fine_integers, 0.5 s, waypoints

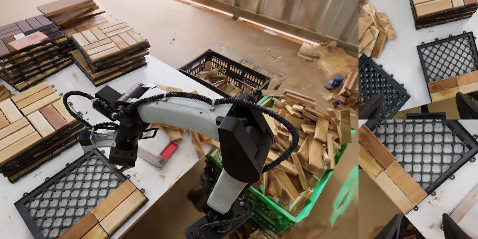R 260 -52 157, 11 36 -93, 87 -48 -8, 56. L 275 266 303, 45 -3 -89, -2 -100 2, 94. Camera -124 -1 727, 55 -37 -74, -55 -83 0
25995,-5240,15722,-24684,-14363,-4079,5565,27469,26564,30333,30297,-205,7172,9400

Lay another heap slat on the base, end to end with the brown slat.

28273,-15038,17292,-27648,-10569,-5174,5527,27458,26554,30340,30291,-202,7172,9400
